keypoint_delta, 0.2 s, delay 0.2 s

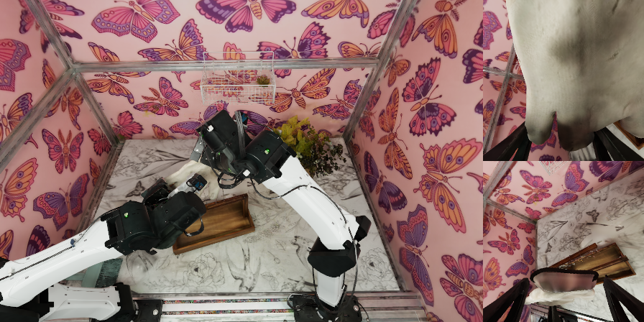R -73 490 419, -36 68 64, 85 52 -7, 95. L -204 563 363, -19 42 89, 57 78 -25, 69. Camera 885, -1 77 63, 100 1 0

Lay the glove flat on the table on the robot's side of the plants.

R498502508533517499464477506 L500500500476468511523532490
